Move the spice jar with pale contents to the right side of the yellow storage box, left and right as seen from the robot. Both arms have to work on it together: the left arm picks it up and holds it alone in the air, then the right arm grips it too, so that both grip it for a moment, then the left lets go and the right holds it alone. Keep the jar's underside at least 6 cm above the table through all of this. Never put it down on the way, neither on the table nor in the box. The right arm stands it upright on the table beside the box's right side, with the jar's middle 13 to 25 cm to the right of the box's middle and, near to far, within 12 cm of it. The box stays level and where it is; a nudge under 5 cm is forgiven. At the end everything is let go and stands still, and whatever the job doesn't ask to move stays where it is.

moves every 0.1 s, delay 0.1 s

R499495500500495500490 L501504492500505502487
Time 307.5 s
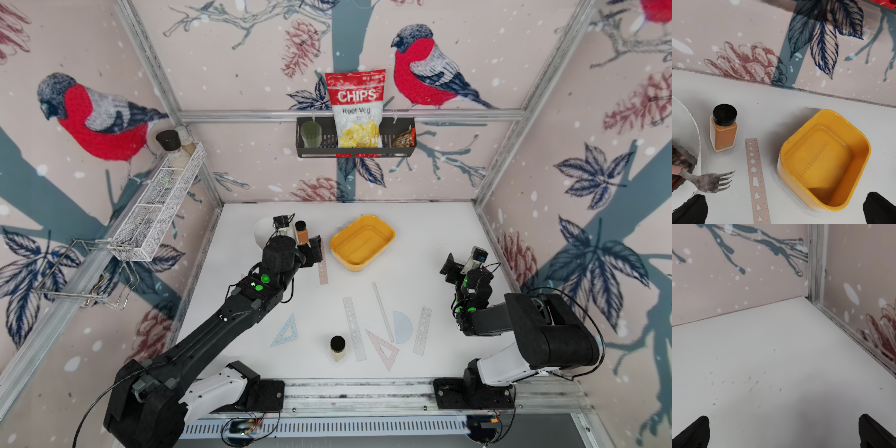C550 R606692377530521593595508468089 L477660371524538589594467489089

R498489500500490499490 L502508484500510504487
R493480497500484498495 L504513471500516506493
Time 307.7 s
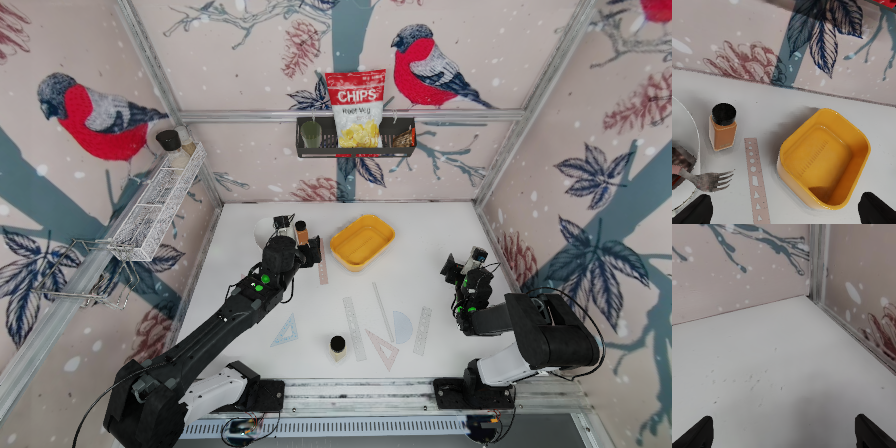C550 R605692377526522594595508471080 L477662369526539588594468487077

R488474495500479498500 L505515462501520508500
R485483496498481498500 L504511470501516507500
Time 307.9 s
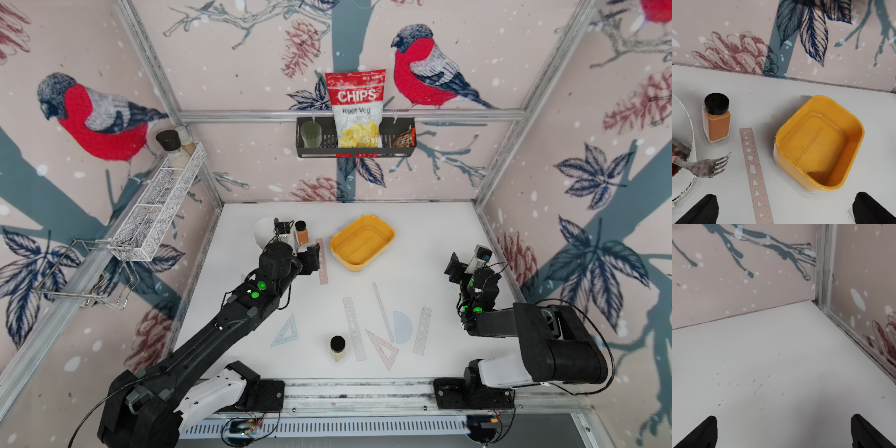C550 R606686376520519596597508478080 L478664364533539586593470478077

R480490495496479498500 L505514469501518508500
R476493494495477497500 L506518467500519508500
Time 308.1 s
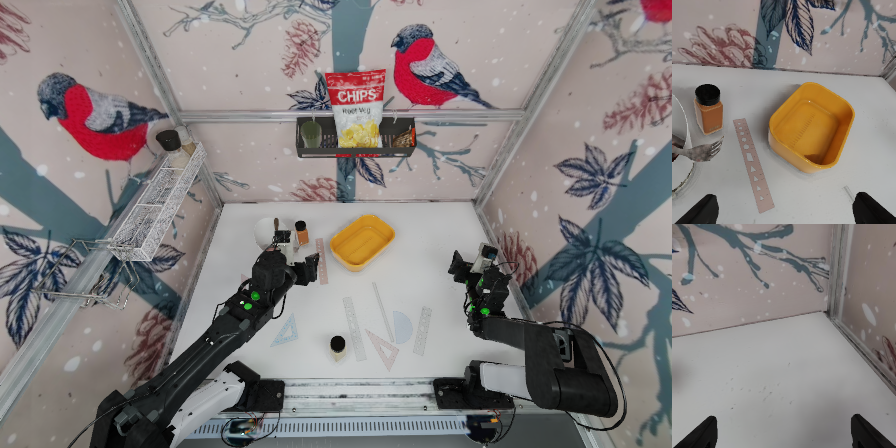C550 R604684375512520597599508486080 L478665359539539583592472471077

R480491495497481497500 L504518471500516508500
R478484494499480497500 L505517468500518508500
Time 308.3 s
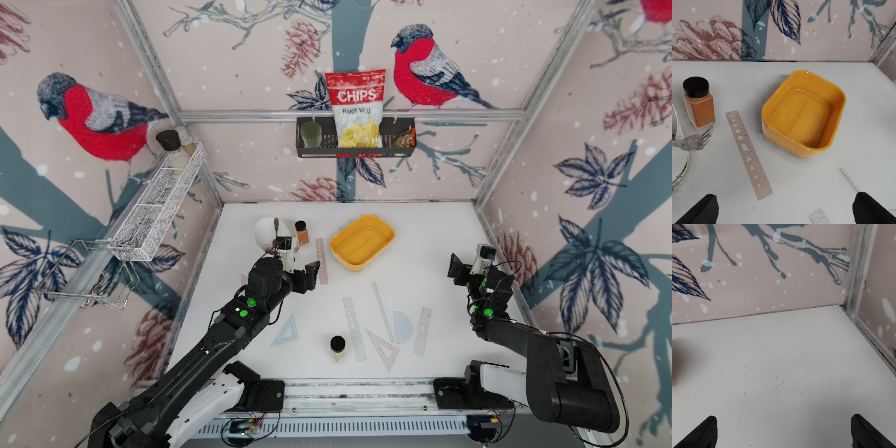C550 R602683373503521598600507495080 L479668354545541580589475463077

R475485493498478497500 L506518466500520509500
R480487494499481498500 L505518471500517507500
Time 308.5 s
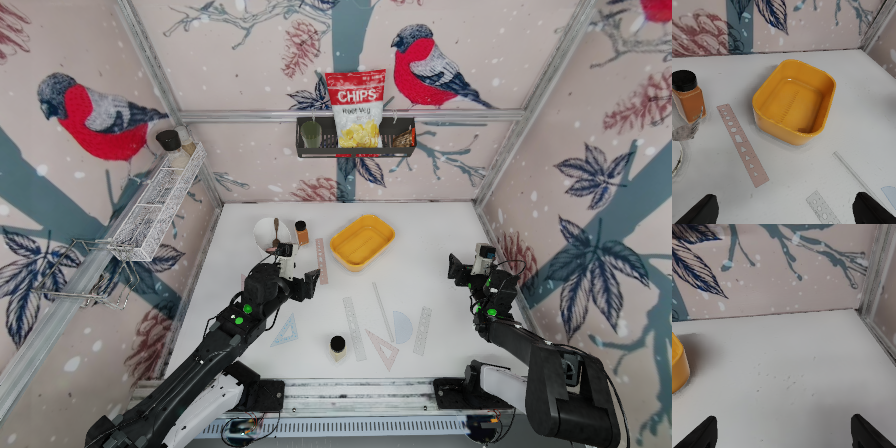C550 R599681372495522597600506504080 L479669349550542576587478455077

R477486492499480498500 L506519467500518508500
R474488490499478497500 L507520464500520508500
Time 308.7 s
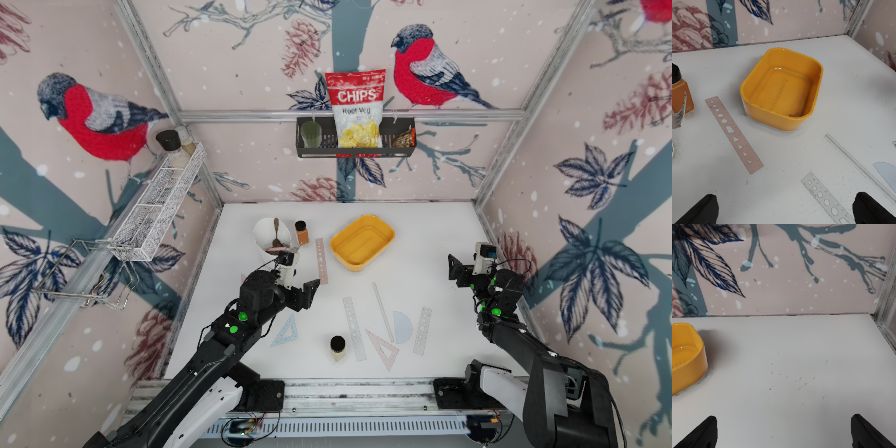C550 R597679371487522597599506512080 L480671345555542572583481448077

R478488491499481498500 L505519470500517508500
R477486490500480497500 L506521467499519508500
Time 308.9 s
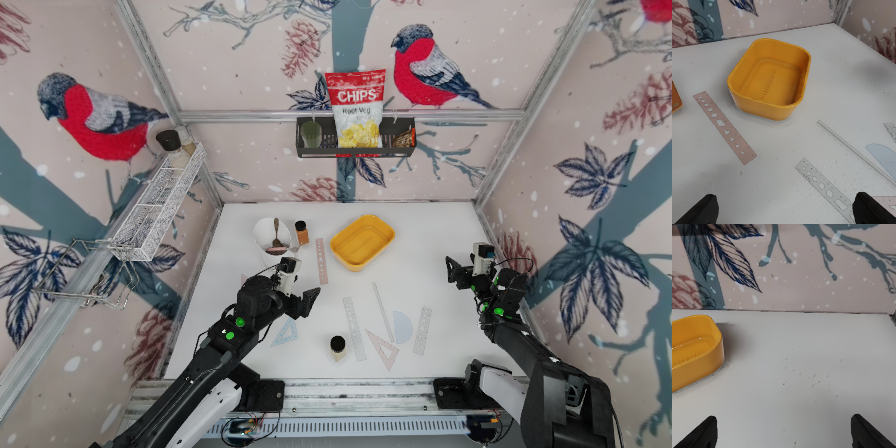C550 R594678369478523595598505522080 L480673340560544567579484441077

R475486488500478497500 L507522464500521509500
R479488489500481498500 L506520469499517507500
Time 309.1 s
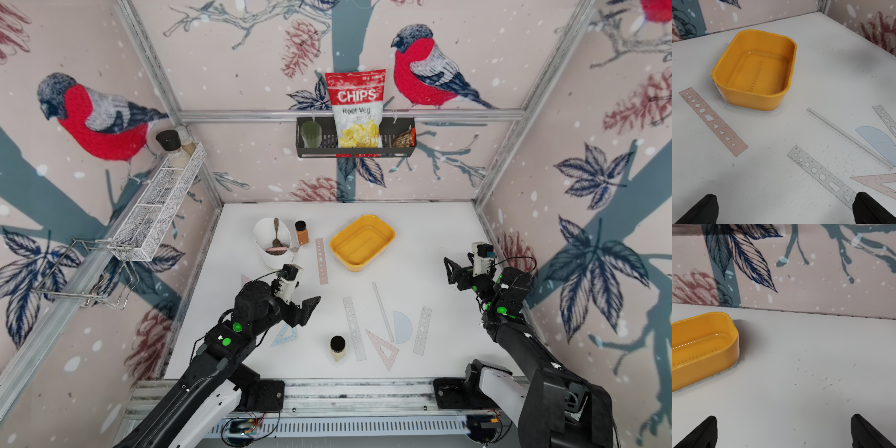C550 R591677368470524592595505530080 L481676335564546562574486434077

R477487488501480498500 L506521465500519508500
R474487486501478498500 L507523462500520508500
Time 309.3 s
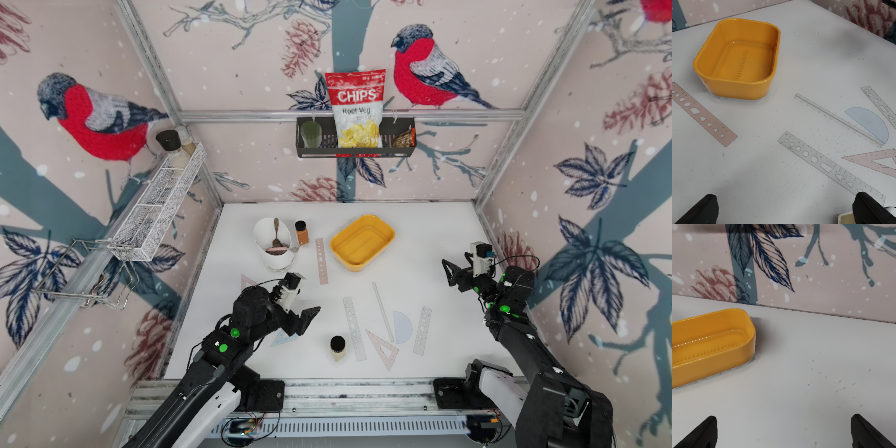C550 R588676366462525589592505538080 L481678331566548557570488429077

R478488488501481498500 L507519467500518507500
R477485487501480498500 L507522465499519508500
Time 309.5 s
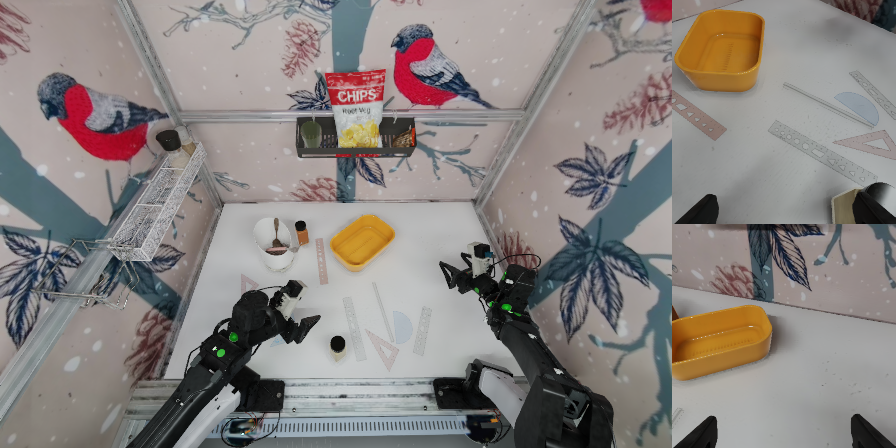C550 R585674364454525585588504547080 L482681326570550551563491423077

R476486486501479498500 L507522464499520508500
R479487487501482498500 L506520468500517507500
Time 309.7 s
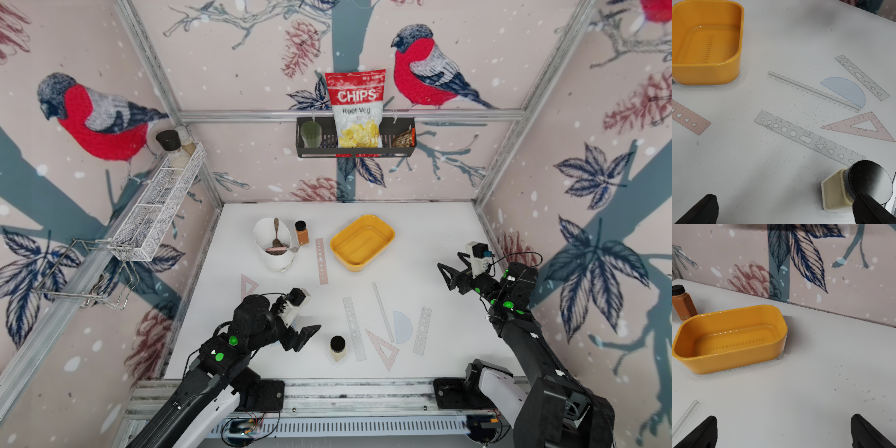C550 R582673363447526581584504554080 L484684322572553545557493418077

R480489487501483498500 L506520470500516506500
R482492487500484498500 L505518474500515506500
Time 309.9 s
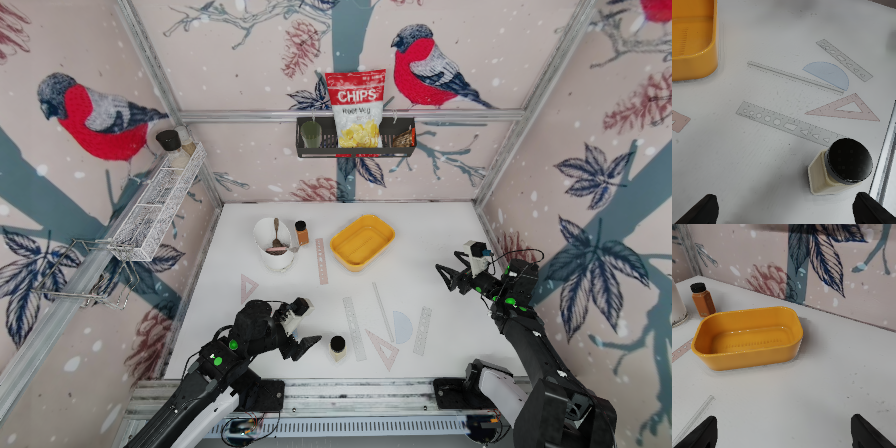C550 R580672361441526577580503560080 L485686317574555539550494413077

R483491488501485499500 L505517477500513505500
R485492490501486499500 L504514480500512504500
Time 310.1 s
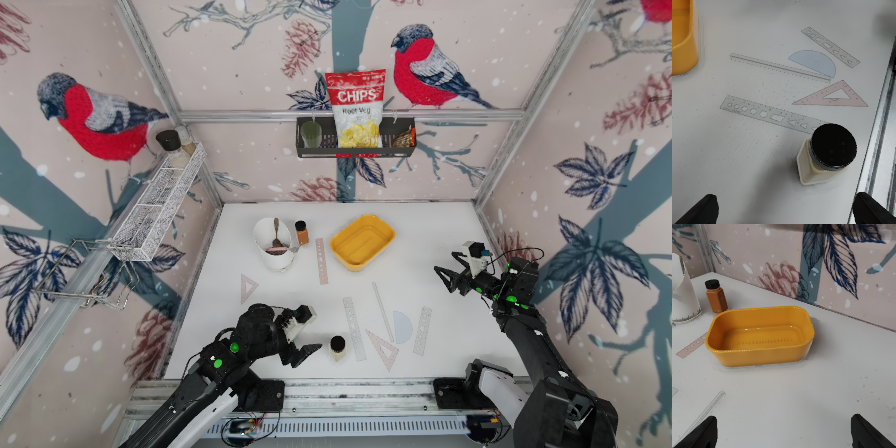C550 R578670360437526573576502565080 L485689314575558534544495410077

R487494491500489500500 L503511484501510503500
R489494492500490500500 L503510488501508503500
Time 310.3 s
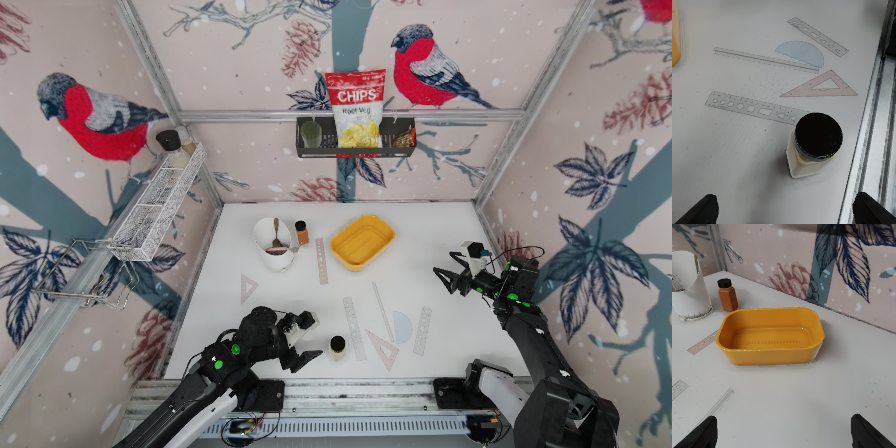C550 R577670359433527570573502569080 L486691311575559530540496408077

R490493493501491500500 L504509490501508502500
R490492494501491500500 L504509491501507502500
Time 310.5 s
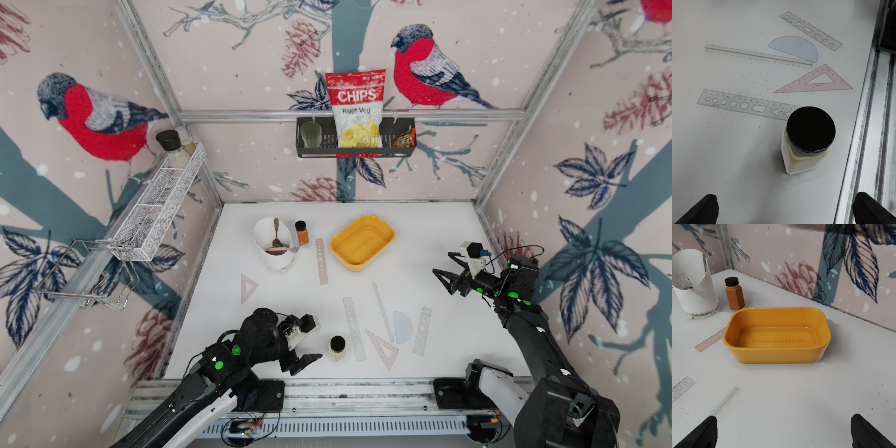C550 R576670358431527568571502571080 L487692310575560527536496407077

R490493494501491500500 L504509493501507502500
R490492494501491500500 L505508492501508502500
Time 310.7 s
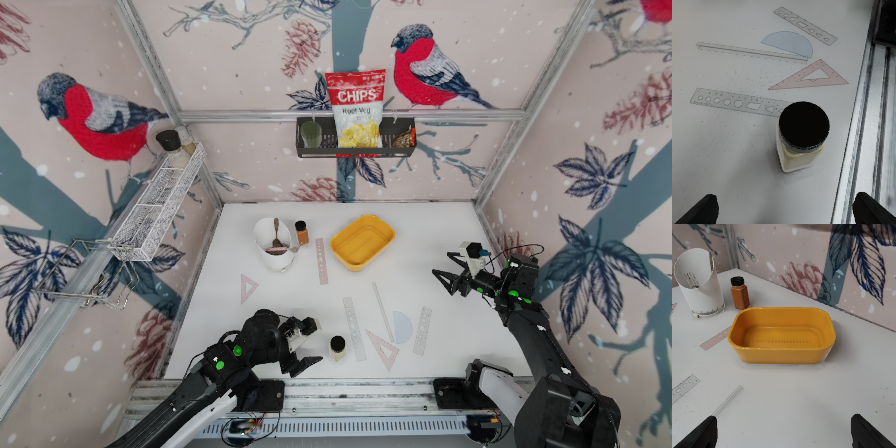C550 R575669358430527566569502573080 L487693309575561525534497406077

R490493494500491500500 L505507494501507502500
R492494495500493500500 L505504495501505501500
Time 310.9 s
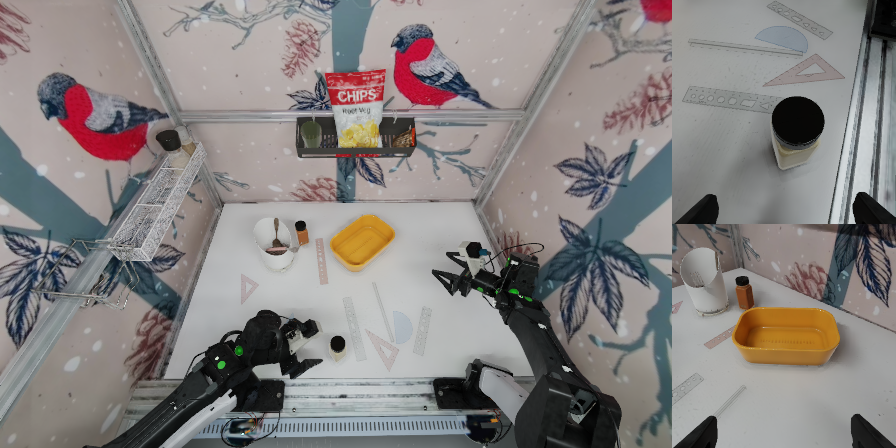C550 R574669357428527564567501574080 L487694308575562523532497405077

R493494496500494500500 L504501497501504500500
R494495496501495501500 L503500499501503499500
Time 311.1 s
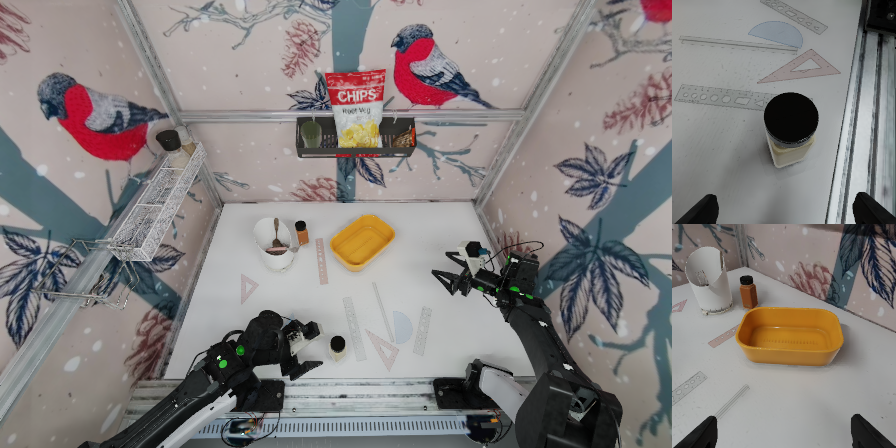C550 R574669357427528563566501575080 L487695307575563522530497405077

R494495497501496501500 L502500500
R495495497501496501500 L503499499
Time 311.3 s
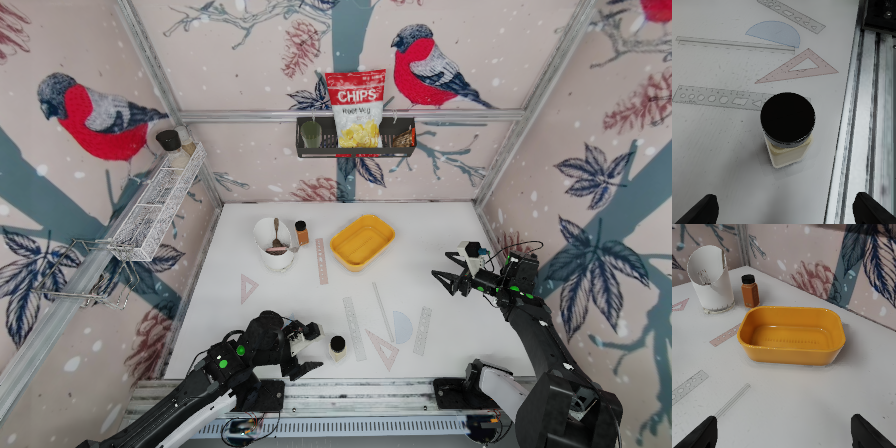C550 R574669357427528562565501576080 L488695307575563521529497404077

R496495498501497501500 L502499500
R498496499
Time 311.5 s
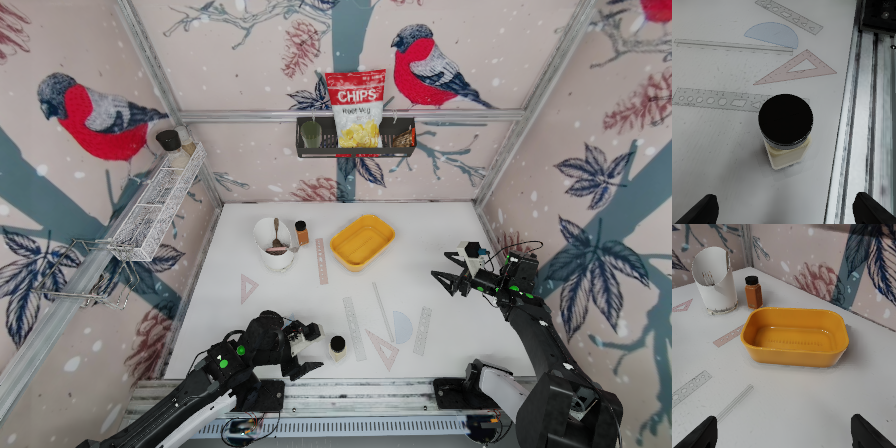C550 R573668357425527561564501577080 L488695307576562521528498404077

R498498499
hold
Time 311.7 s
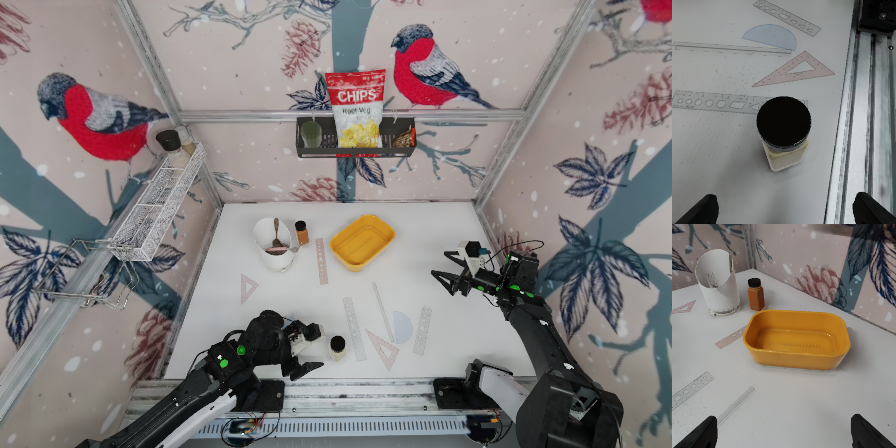C550 R573668356425527560563501578080 L488695307576562520527498404077

hold
hold
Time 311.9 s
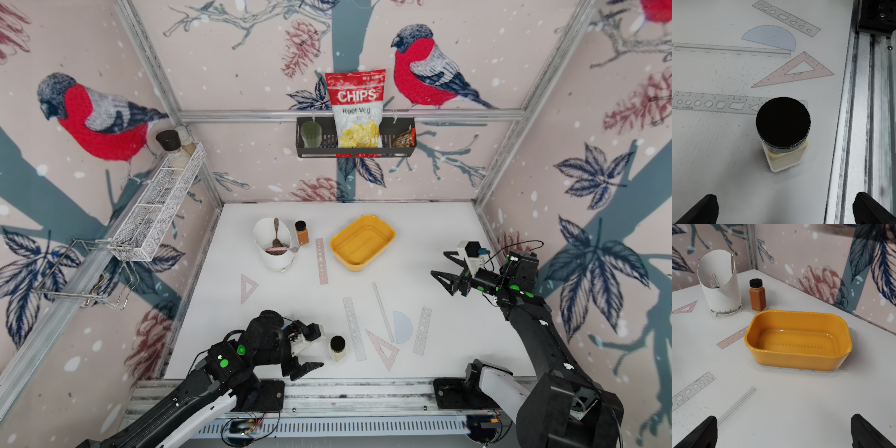C550 R573668356425527560563501578080 L488694307576562520527498404077

hold
L505508501500496500500
L510515502500494500500
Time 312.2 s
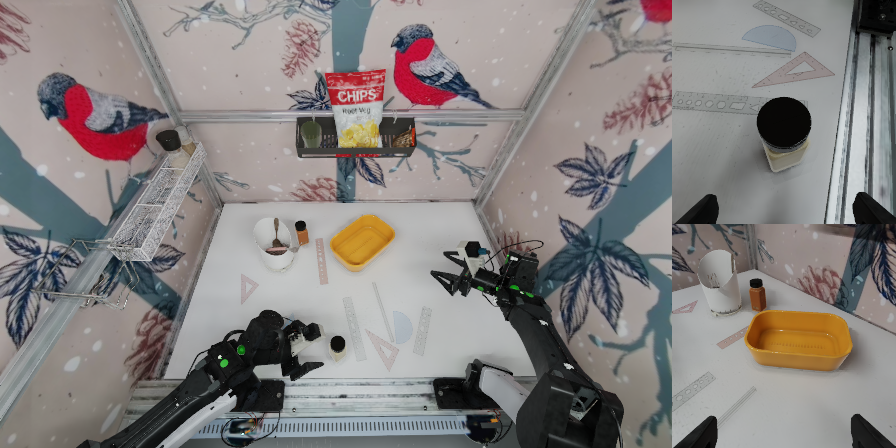C550 R573668356425527560563501578080 L488695307576562521528498404077

L517524505500489500500
L521526512501484500500
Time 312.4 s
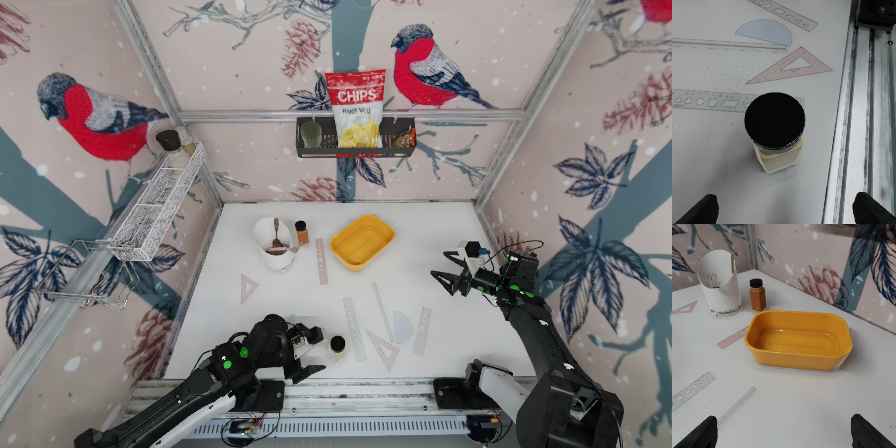C550 R573668356425527560563501578080 L490699305575563519527497404077

L523524519502479498500
L524519524504476495500
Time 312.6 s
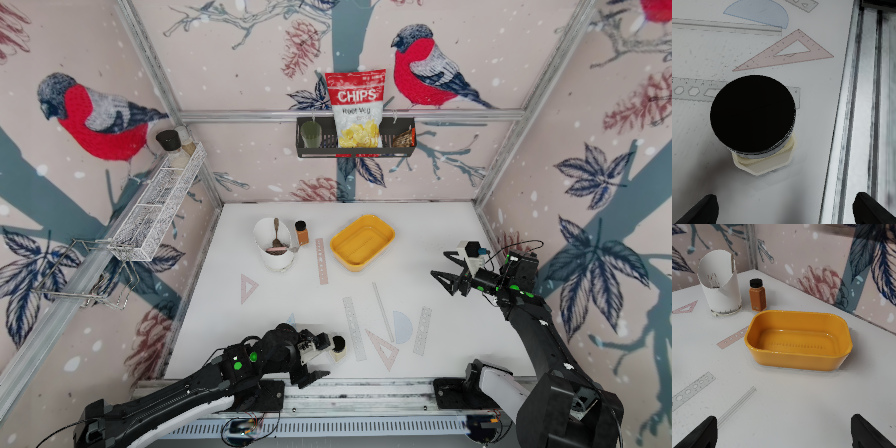C550 R573668356425527560563501578080 L493709303570568519530496405077

L524508527506476492500
L525500527507478489500
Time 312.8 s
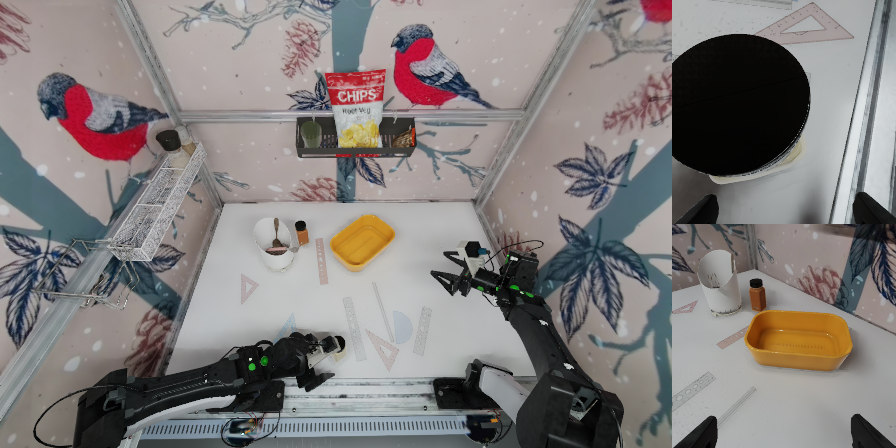C550 R573668356425527560563501578080 L495715305566571525538498407077

L524491526507483487500
L521488522506488487500
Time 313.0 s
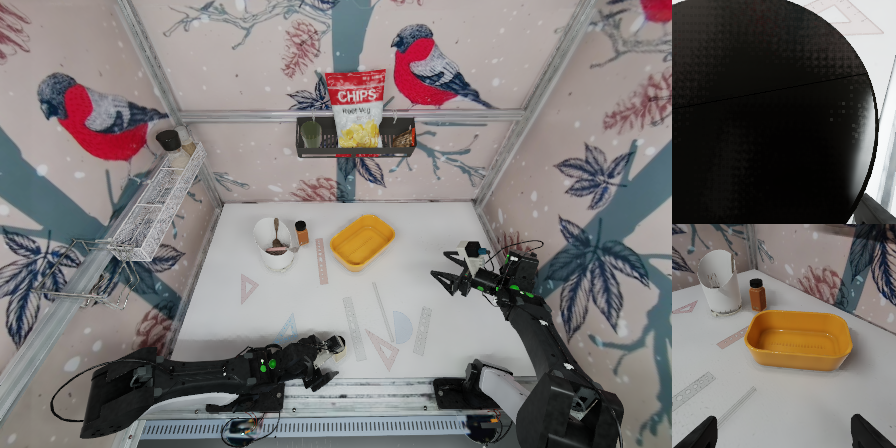C550 R573668356425527560563501578080 L497718307564571531544499410077

L516485517505492489460
L512483512505494490460
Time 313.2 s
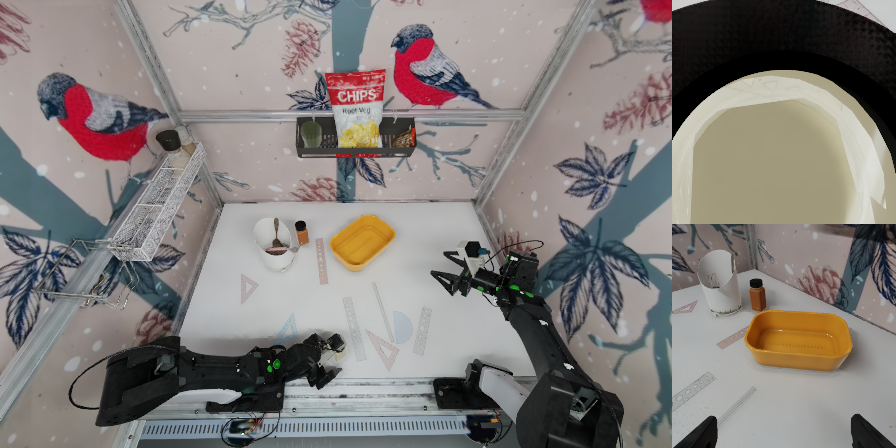C550 R573668356425527560563501578080 L500718309565568533547499411058

L507486508504495493466
L505489507503495494482
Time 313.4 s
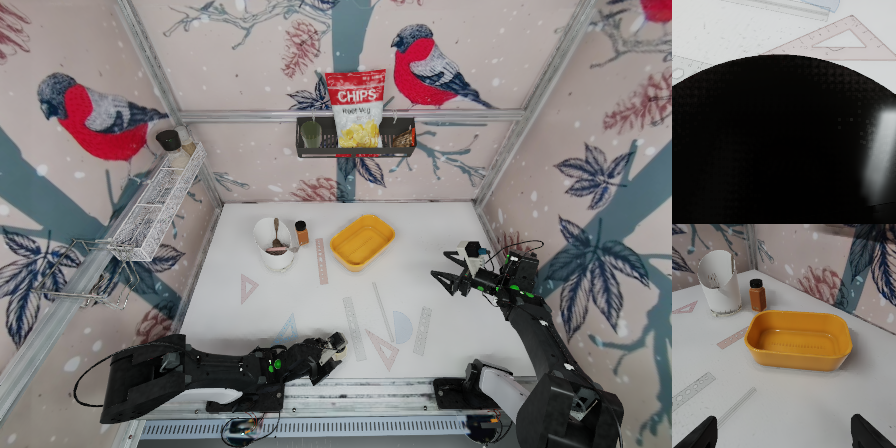C550 R573667356425527560563501578080 L500718309566567534547499412043

L506488508503496495482
L506488508503496495482
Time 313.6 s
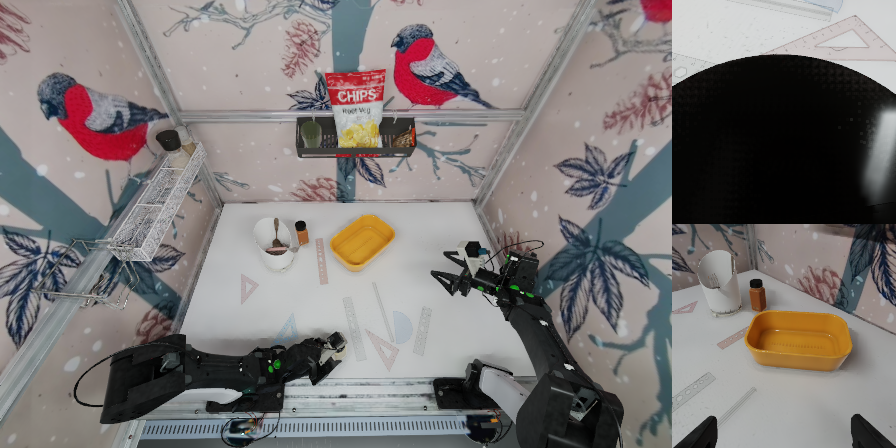C550 R573667356425527560563501578080 L500718310566566535548499412043

L506489506503497495490
L506490505502498496490
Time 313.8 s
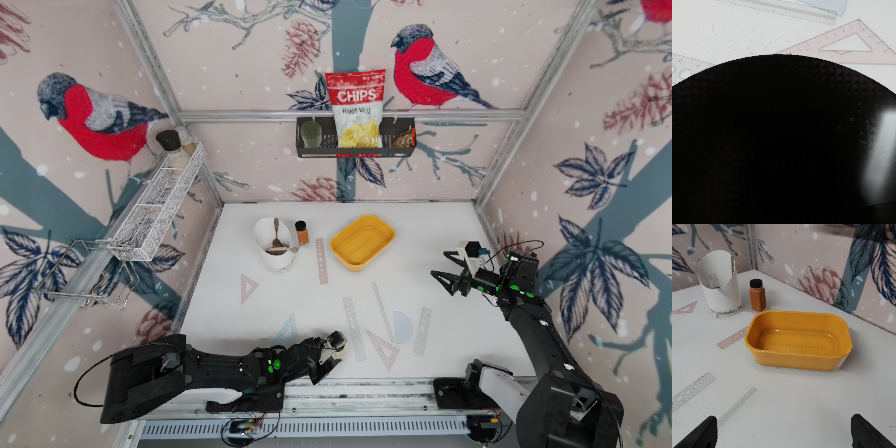C550 R573667356425527560563501578080 L500717311566565537550499413043

L505492503501499497490
L504494501
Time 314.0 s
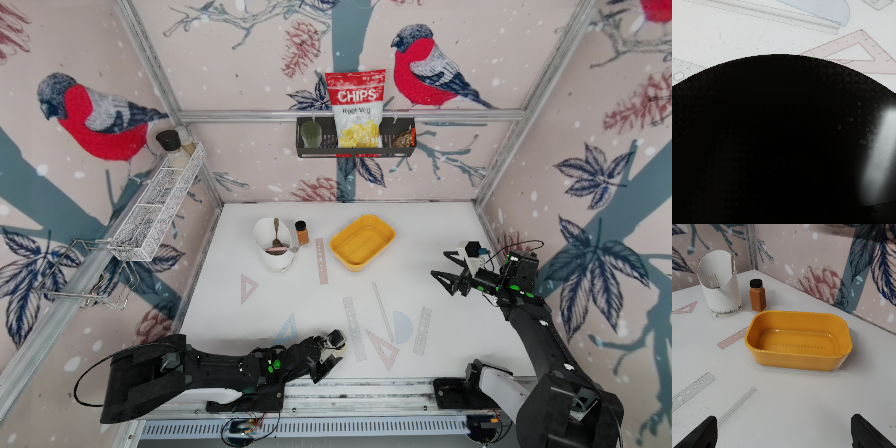C550 R573667356425527560563501578080 L500716311566564538551499414043

L505485502
L507476503
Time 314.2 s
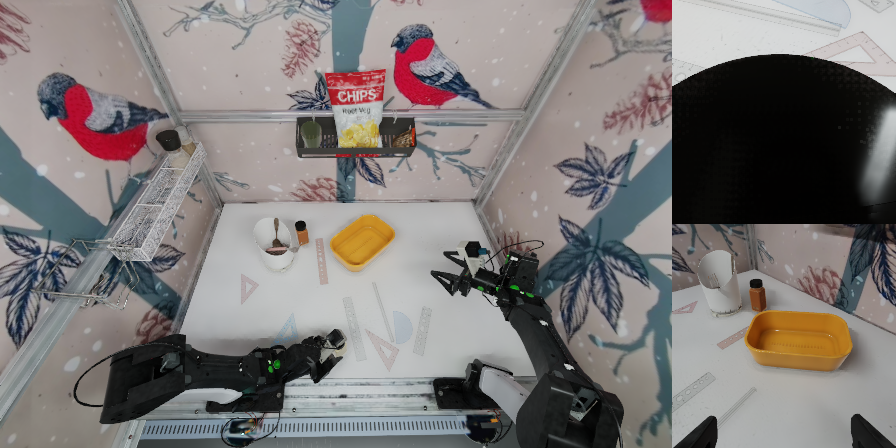C550 R573667356425527560563501578080 L501715311567563539551499414043

L510468510500505499490
L509469516499509502490
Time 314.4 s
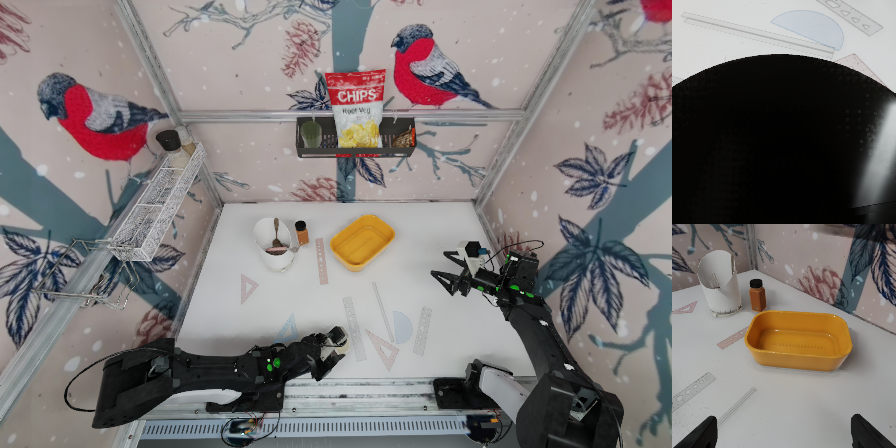C550 R573667356425527560563501578080 L504707313571558540550497414043

L503484512498511506490
R494501499500497499500 L507490510497517507490
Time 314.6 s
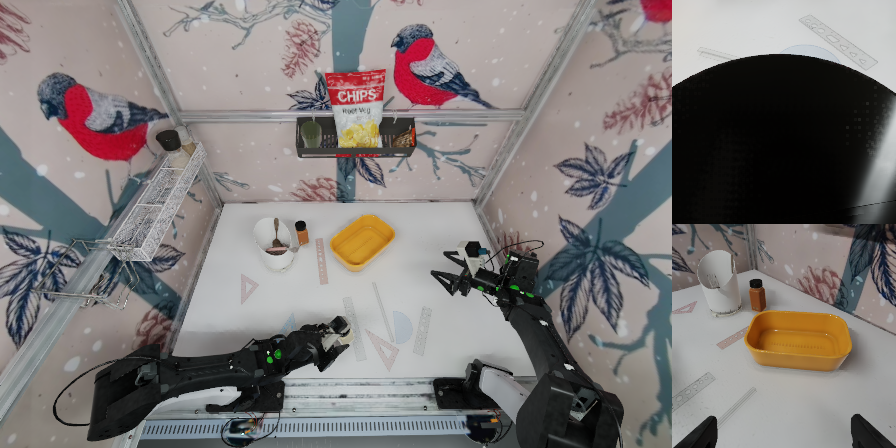C550 R573667356425527560563501578080 L505701319571557541552498414043

R487500498500494499500 L512492510497522507490
R483500498499492499500 L516489515497523506490
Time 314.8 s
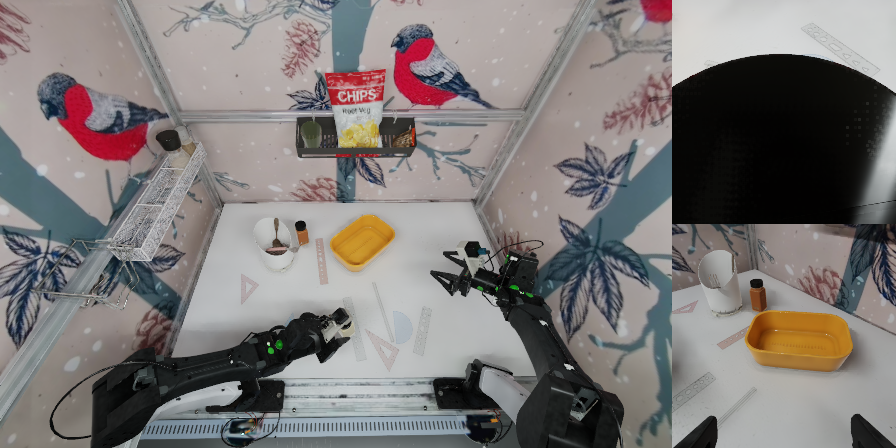C550 R571667356423527558561501579080 L506700322571560536546498411043

R477500498499489499500 L521485518498525503490
R472499499499487498500 L524483516498527501490
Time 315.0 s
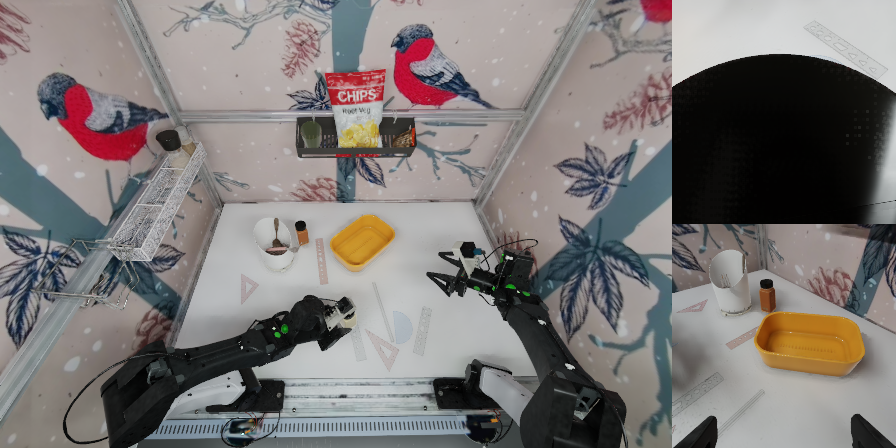C550 R567667355420527554556501583080 L509697328572562531540499409043

R469499498499486498500 L523486516498527501490
R468500498499486498500 L522488516498527500490
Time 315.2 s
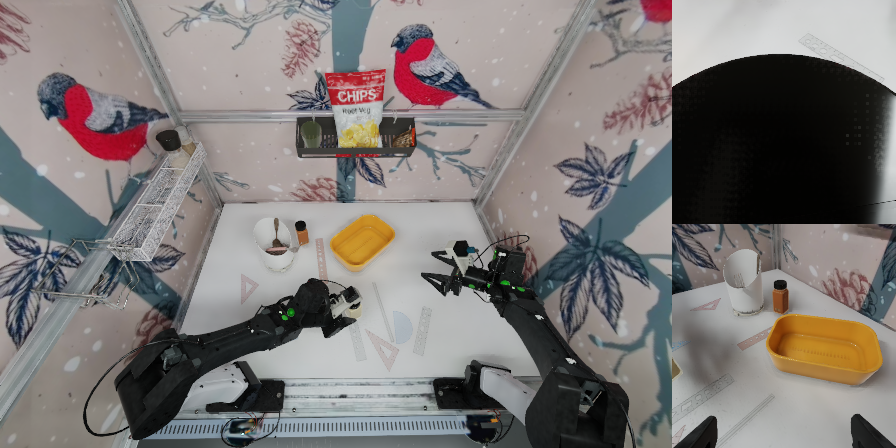C550 R562667355416527547549501587080 L513694334574562525532500405043

R468501499499487498500 L522489516497527500490
R469502499499487498500 L521491515496527500490
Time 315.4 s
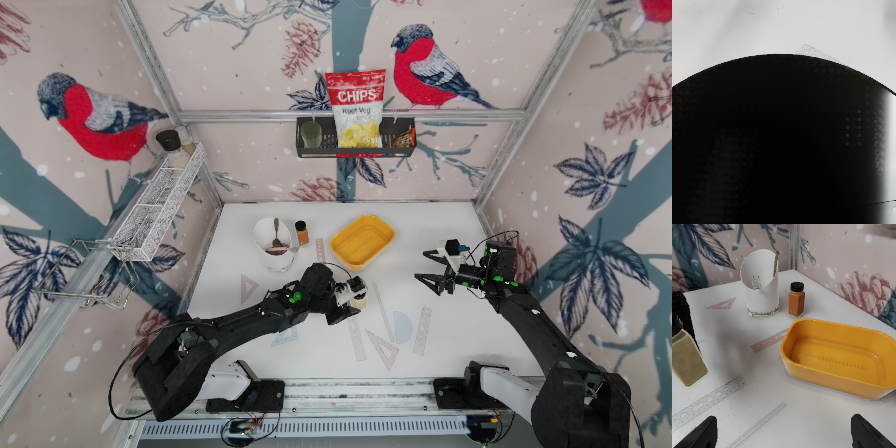C550 R556667354413528540542502591080 L517692340576562518523501403043

R469501501500487498500 L521492515496526500490
R468500502501487498500 L520493515495526500490
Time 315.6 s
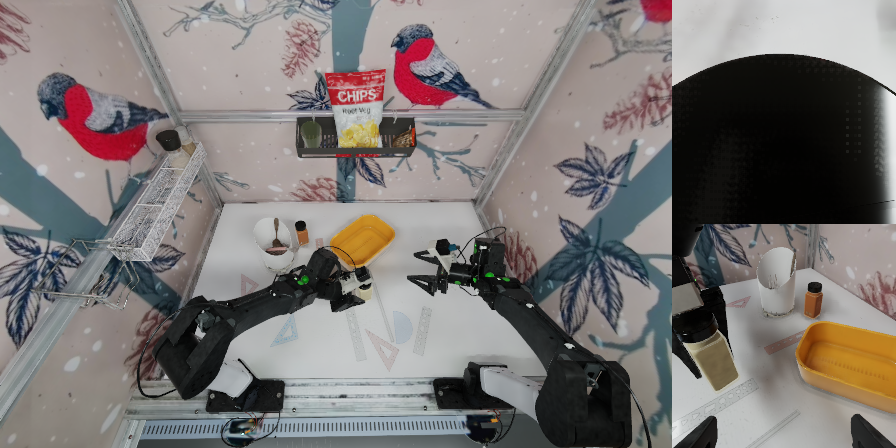C550 R551668353410529533535503594080 L521689347577563512514502401043

R468501502501487498500 L518495514494525500490
R465501503502487498500 L514497510493524500490
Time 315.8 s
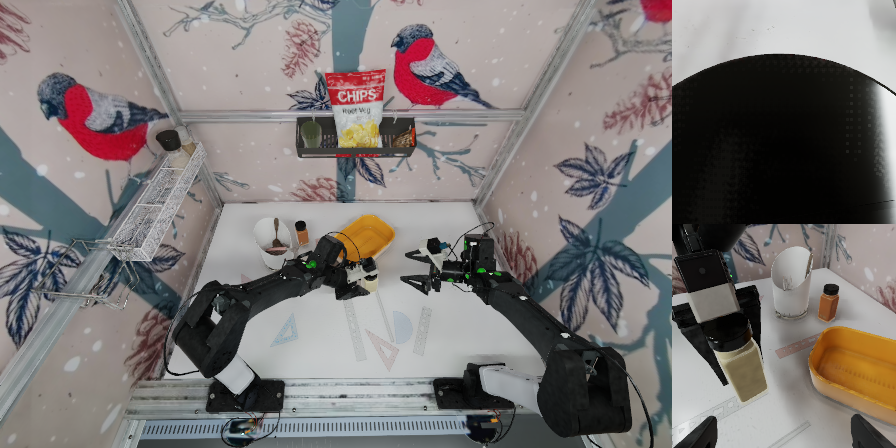C550 R545668353408530525527503596080 L525688353578563506505503400043

R464502505502489498500 L510499504492523500490
R469501505503491499500 L505502496491520500490
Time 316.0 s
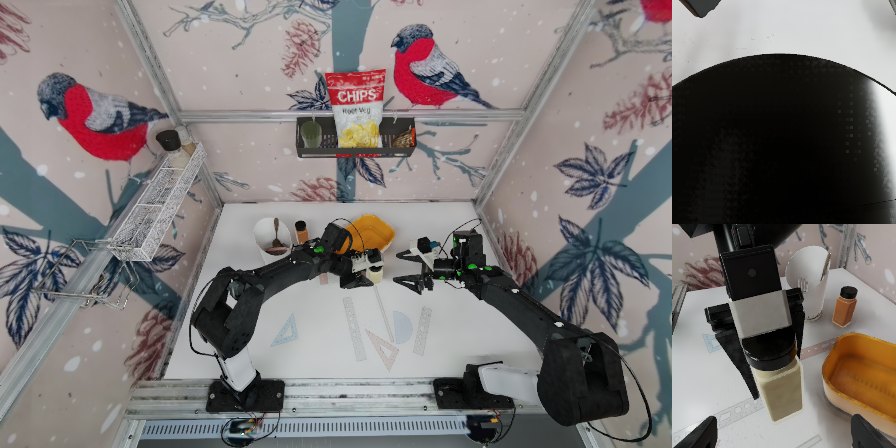C550 R539669352407531518520503598080 L528686358577564500496504400043

R474502507502496499500 L500503487490515499490
R478501508 L496505481490511499490
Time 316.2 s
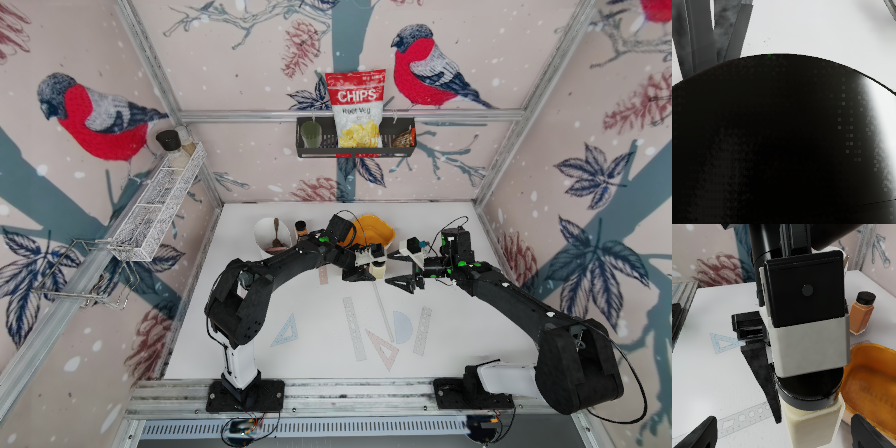C550 R534670352406532514516502599080 L530686360577564496490505401043

R479500509 L495504480490508498490
R482500509 L497502483491507498490
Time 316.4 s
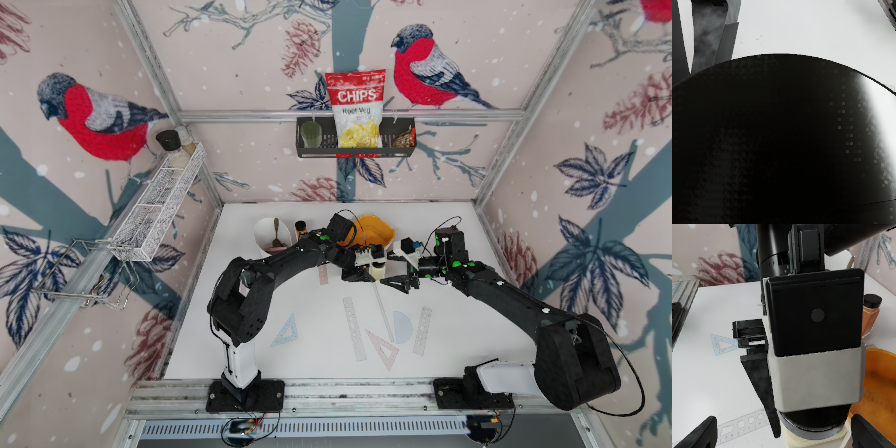C550 R530670352406532513515502599080 L529687359576565493488504401043

R486501510 L497501485491506498490
R489501509 L497501485491505498490
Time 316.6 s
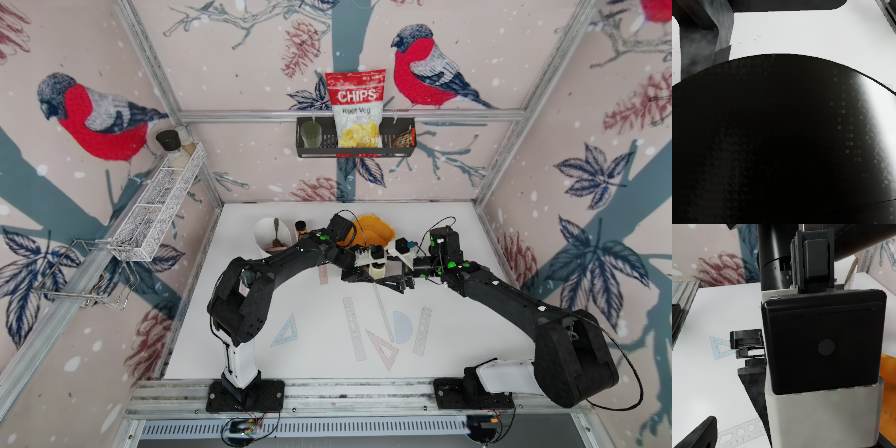C550 R528670353406532514515502599080 L529687358576565492487503401043

R490501509 L498501488491504498490
R490501508 L499500491493503498490
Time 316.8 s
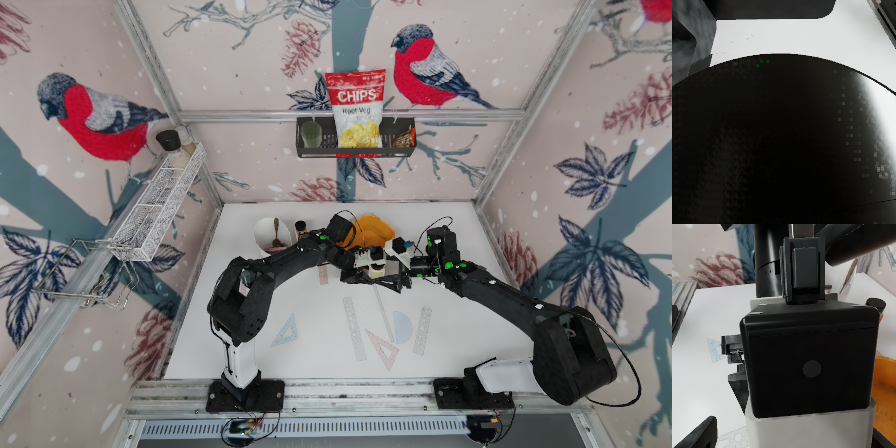C550 R527670353406532514516501599080 L528687357576564489485500401043

R490502507 L500499493495503498490
R490501507 L501498495498502498490
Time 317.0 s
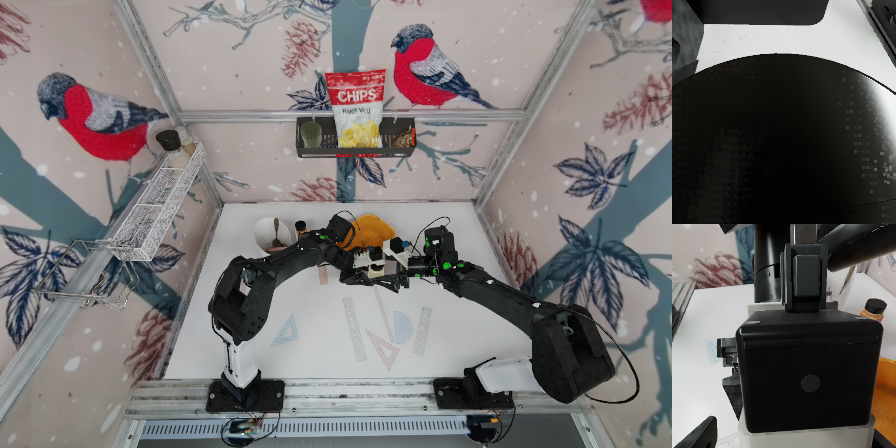C550 R525671353406532514516502599080 L528688356576563486484497401043

R493500507 L501497498
R495500507
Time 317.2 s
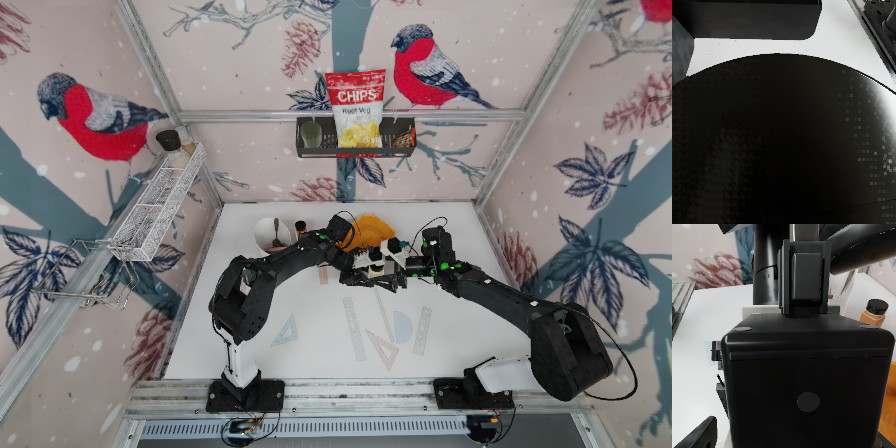C550 R524671353406532514516502599080 L528688355577562484483496402043

R497499506
R498499505
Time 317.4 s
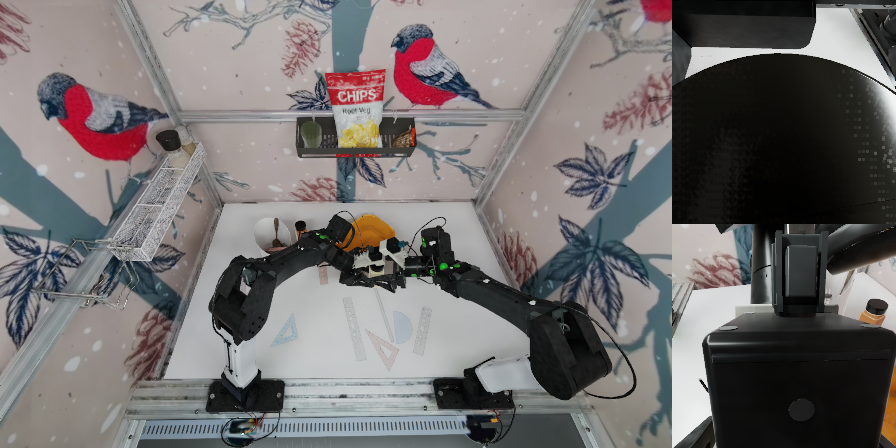C550 R524671354406532515516502599080 L528687355577562484483496402043

R498499505
R498499505
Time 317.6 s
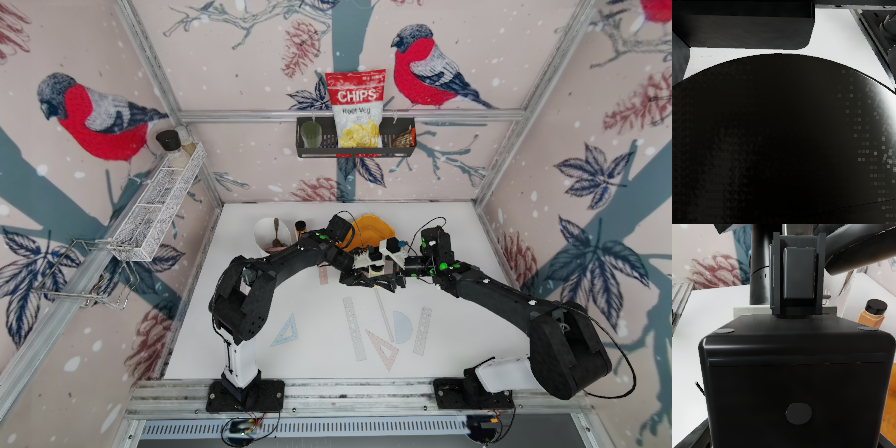C550 R524671354406532515516502599080 L528687355577562484483496402043

R498499504
R499499503
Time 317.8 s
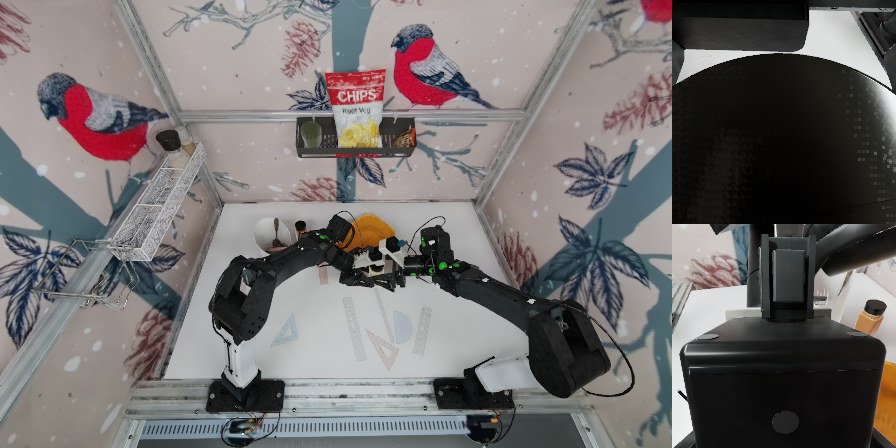C550 R523671355406532515517501599080 L528687355577562484483496402043

hold
hold
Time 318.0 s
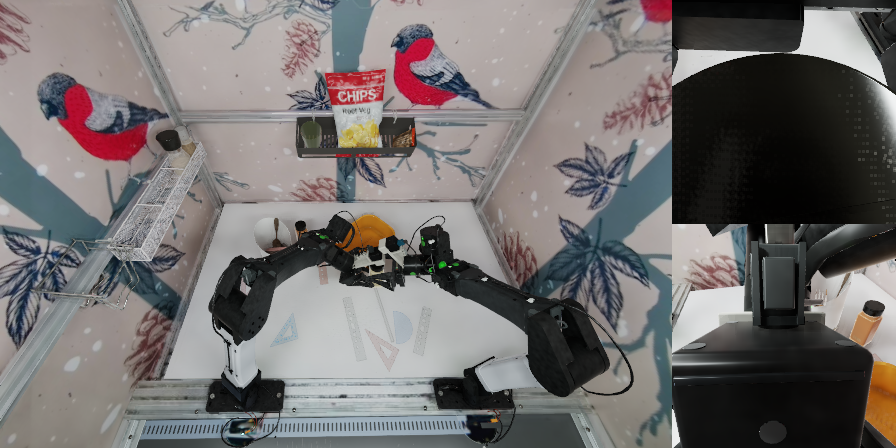C550 R523671355406532515517501599080 L528687355577562484483496402043

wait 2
R500497500
R501493500
R501490499
